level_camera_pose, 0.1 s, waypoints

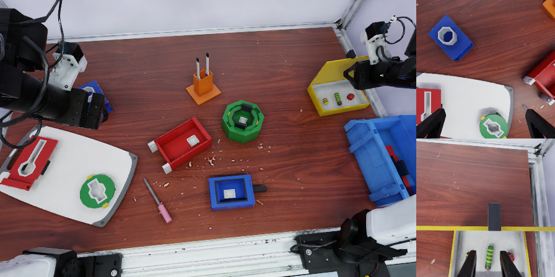R 398 504 452, -15 72 67, 98 0 22, 25. L -265 430 275, 4 92 38, 99 3 -17, 95. Camera 617, 0 90 44, 100 0 0
R600626363485572567598500522025 L434608319504592538599503483095

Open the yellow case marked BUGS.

R599623370487574566598499520026 L434607319504592538598502483096
